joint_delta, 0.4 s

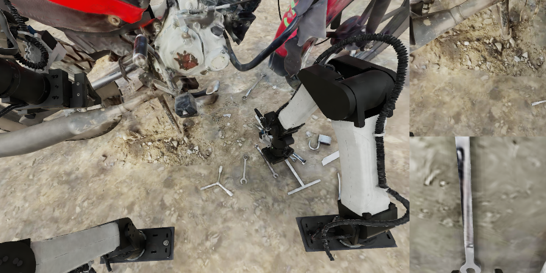R joints 15 133 54 -17 -1 -3, 273 -205 49, -10 -1 -100, 30 -95 -2, 23. L joints 12 77 98 -83 5 12, 280 324 512, 48 1 -88, -2 -100 -2, 94. Camera -12 10 761, 53 9 -84, -5 -99 -13

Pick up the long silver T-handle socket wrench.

R396376379622480394512
